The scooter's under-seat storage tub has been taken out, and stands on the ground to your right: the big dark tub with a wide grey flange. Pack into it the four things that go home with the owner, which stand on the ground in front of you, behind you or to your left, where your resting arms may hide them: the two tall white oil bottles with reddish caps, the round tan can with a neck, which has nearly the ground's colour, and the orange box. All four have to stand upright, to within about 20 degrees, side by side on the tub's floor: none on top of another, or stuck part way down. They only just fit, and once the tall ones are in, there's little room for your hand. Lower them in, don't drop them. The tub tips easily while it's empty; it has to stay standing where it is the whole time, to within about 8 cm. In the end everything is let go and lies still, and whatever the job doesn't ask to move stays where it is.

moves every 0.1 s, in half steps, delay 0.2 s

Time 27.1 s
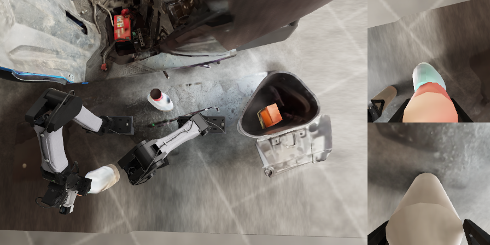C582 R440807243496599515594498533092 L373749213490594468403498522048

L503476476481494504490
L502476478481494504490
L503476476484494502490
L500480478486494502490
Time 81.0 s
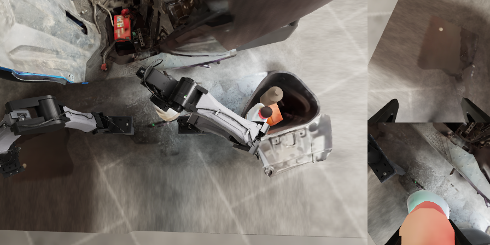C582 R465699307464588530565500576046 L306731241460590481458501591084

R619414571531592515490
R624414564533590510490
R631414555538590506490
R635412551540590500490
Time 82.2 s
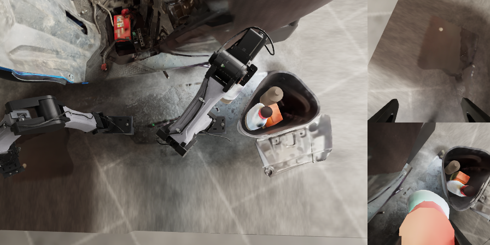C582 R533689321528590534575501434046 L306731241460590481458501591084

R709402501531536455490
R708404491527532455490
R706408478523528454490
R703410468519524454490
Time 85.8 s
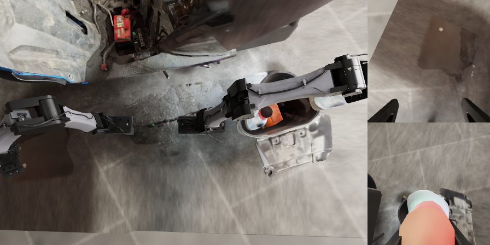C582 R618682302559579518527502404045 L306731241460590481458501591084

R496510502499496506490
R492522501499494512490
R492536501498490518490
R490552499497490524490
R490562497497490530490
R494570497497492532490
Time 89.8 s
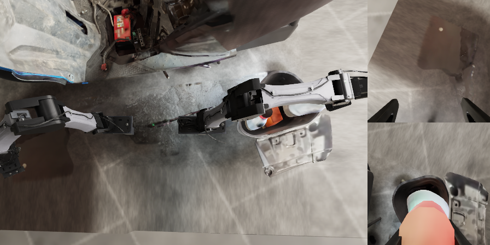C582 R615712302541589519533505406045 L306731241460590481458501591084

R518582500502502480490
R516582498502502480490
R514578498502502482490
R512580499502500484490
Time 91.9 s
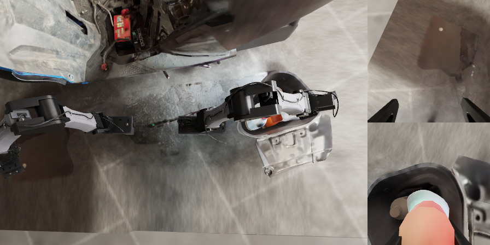C582 R611754301545587519532504405045 L306731241460590481458501591084

R504496500
hold
hold
hold
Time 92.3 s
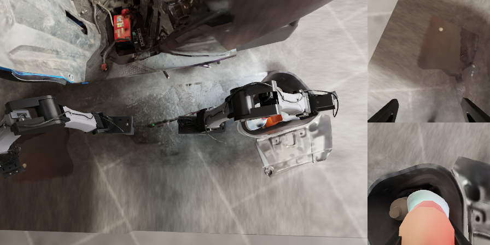C582 R611754301546587519533504406045 L306731241460590481458501591084

hold
R498498502500500502540
R498498500500500502540
R498500500500500502534
R477518493496502514500
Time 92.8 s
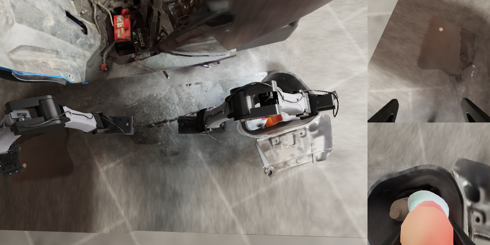C582 R612754301547586520533504406051 L306731241460590481458501591084

R463530490494502519500
R463530490494502519500
R463530490494502519500
R467528490494502517500
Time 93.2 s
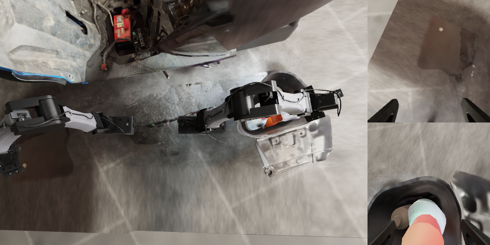C582 R616750303553582522534504406085 L306731241460590481458501591084

R473522491494502513500
R471510491497502512500
R471496493497500512500
R465466490497500510500
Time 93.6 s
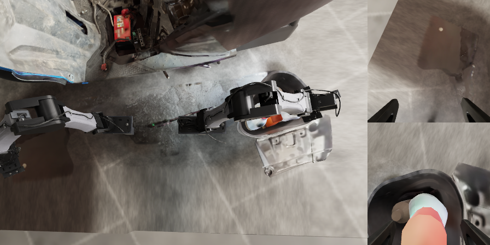C582 R613752302548585522534505406085 L306731241460590481458501591084

R461438486497502508500
R445404486495504508500
R429382486491506509500
R416386495489506511500
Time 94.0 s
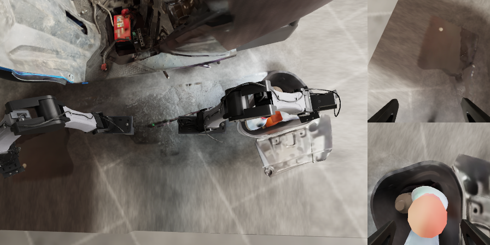C582 R608749301543588520533506406085 L306731241460590481458501591084

R409400504489506513500
R424438512493504513500
R446464518495500511500
R473486511497502508500
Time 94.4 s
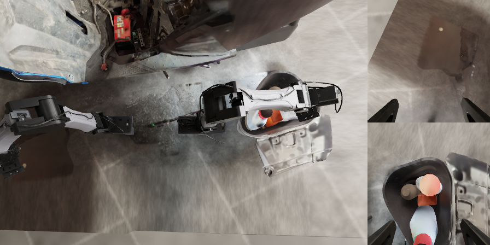C582 R599729299544588515531501405085 L306731241460590481458501591084

R489494507
R497492506
R503490506
R503490508
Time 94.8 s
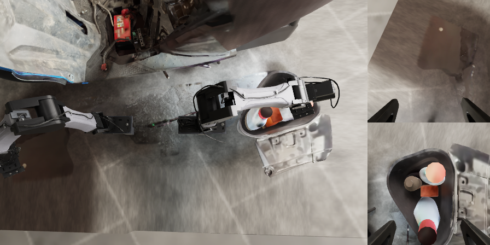C582 R592726300539591513531500405085 L306731241460590481458501591084

R505488509
R505490507
R506490505
R502496502
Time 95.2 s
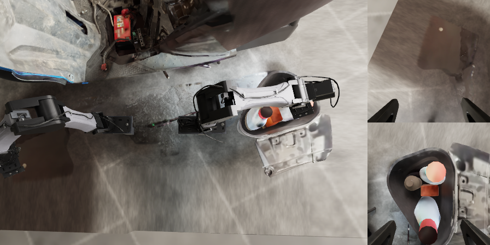C582 R591726300539591513531500405085 L306731241460590481458501591084

R502498502
hold
hold
hold
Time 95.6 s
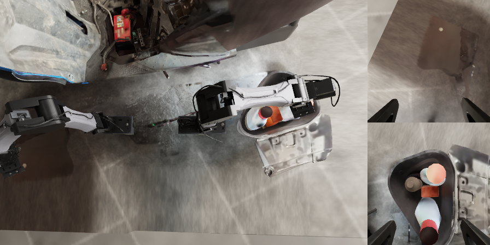C582 R592725301540591513530501405085 L306731241460590481458501591084

hold
hold
hold
hold
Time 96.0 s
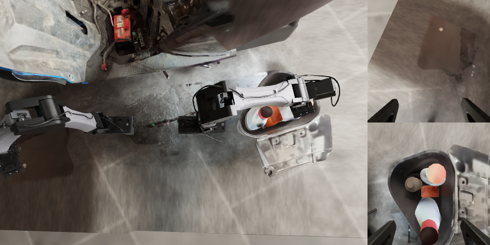C582 R592725301540591513530501405085 L306731241460590481458501591084

hold
hold
hold
hold
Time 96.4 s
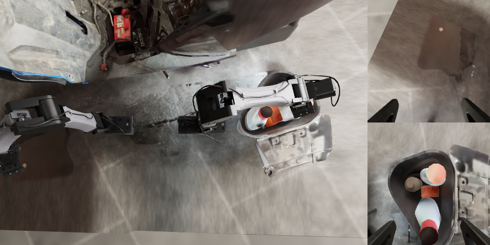C582 R592725301540591513530501405085 L306731241460590481458501591084

hold
hold
hold
hold
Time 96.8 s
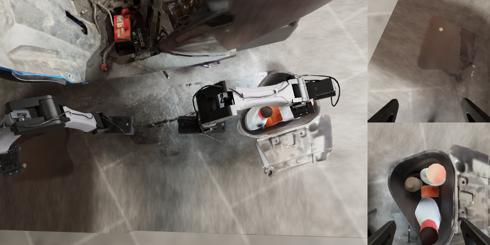C582 R592725301540591513530501405085 L306731241460590481458501591084

done
